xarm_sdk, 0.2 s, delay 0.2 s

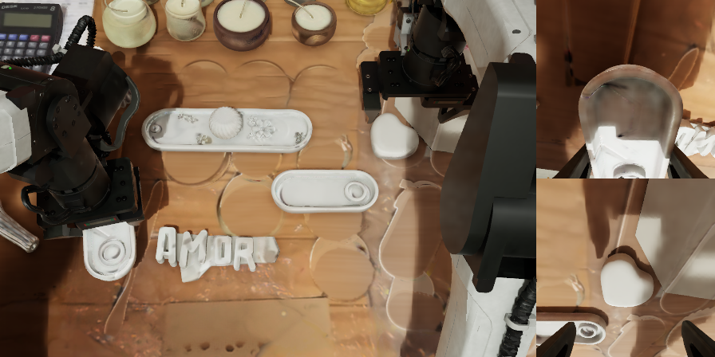R 427 -244 74, 0 0 -100, 2 -100 0, 93. L 275 137 57, -1 1 -100, 23 -97 -1, 62. Camera 43 -66 625, 46 1 -89, 1 -100 0
right.set_servo_cartesian([427.0, -244.1, 73.9, -179.8, 0.2, 1.0])
right.set_gripper_position(842)
left.set_servo_cartesian([274.9, 136.7, 57.1, -179.4, 0.4, 13.5])
left.set_gripper_position(562)

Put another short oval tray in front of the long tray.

right.set_servo_cartesian([428.3, -244.0, 21.4, -179.8, 0.1, 0.8])
right.set_gripper_position(848)
left.set_servo_cartesian([291.5, 136.5, 57.8, -179.0, -0.3, -7.9])
left.set_gripper_position(406)
